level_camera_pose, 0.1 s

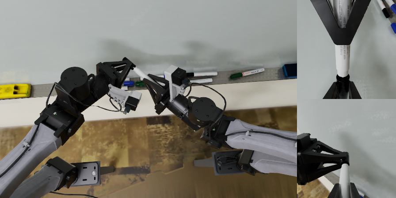R -5 568 232, -74 0 67, 65 26 72, 16. L -69 566 274, 67 28 69, -20 96 -20, 17. Camera 811, -1 96 29, 100 1 0
R499642308426500567565526572016 L483642319567528569480596480017

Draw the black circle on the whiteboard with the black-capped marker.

R499642308425501566564526573000 L485643314570529565481596478000
